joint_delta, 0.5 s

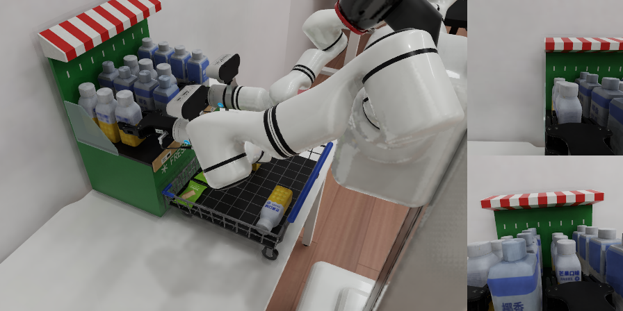R joints 54 115 -157 -71 -35 76 -245, 543 -61 255, 98 0 -18, 0 -100 0, 46. L joints -55 -106 166 79 31 -82 -122, 537 102 267, 99 0 -15, 0 -100 0, 46. Camera 6 646 783, 33 -68 -65, -90 -44 0

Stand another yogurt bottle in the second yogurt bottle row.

R501500498500502501502456 L541472452451557553521455
